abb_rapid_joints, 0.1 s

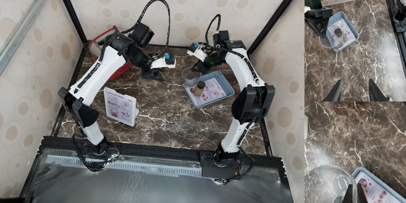R joints 10 110 105 -66 -31 -46, 407 -140 199, 17 56 -81, 89 -44 -11, 7. L joints -34 98 112 -76 31 56, 268 23 310, 6 -66 -75, -99 8 -14, 37. Camera -169 32 897, 46 3 -89, 9 -100 1
T_ROB_R: MoveAbsJ [10.5,110.2,104.5,-65.6,-30.9,-46.3], vmax, fine, tool0;
T_ROB_R: g_MoveTo 7.2;
T_ROB_L: MoveAbsJ [-34.3,98.4,112.0,-75.9,31.1,56.0], vmax, fine, tool0;
T_ROB_L: g_MoveTo 37.0;

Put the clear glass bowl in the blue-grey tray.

T_ROB_R: MoveAbsJ [0.0,111.2,108.9,-71.8,-35.2,-52.6], vmax, fine, tool0;
T_ROB_R: g_MoveTo 0.0;
T_ROB_L: MoveAbsJ [-33.9,99.2,111.5,-77.4,31.2,56.0], vmax, fine, tool0;
T_ROB_L: g_MoveTo 37.9;
